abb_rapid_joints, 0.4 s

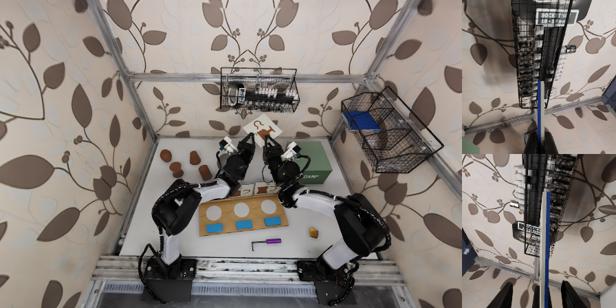R joints 33 94 48 61 18 78, 423 -84 319, 93 25 25, 27 -4 -96, 43. L joints -43 109 67 59 -23 -81, 449 -19 319, 91 -31 26, -27 3 96, 5. Camera -124 55 898, 63 1 -77, 1 -100 -1
T_ROB_R: MoveAbsJ [33.4,93.6,48.2,60.9,18.3,78.4], vmax, fine, tool0;
T_ROB_R: g_MoveTo 42.9;
T_ROB_L: MoveAbsJ [-42.6,109.0,67.0,59.1,-22.6,-80.5], vmax, fine, tool0;
T_ROB_L: g_MoveTo 4.8;

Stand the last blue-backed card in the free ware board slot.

T_ROB_R: g_MoveTo 60.1;
T_ROB_L: MoveAbsJ [-42.6,108.8,66.8,60.3,-22.6,-80.6], vmax, fine, tool0;
T_ROB_L: g_MoveTo 0.0;
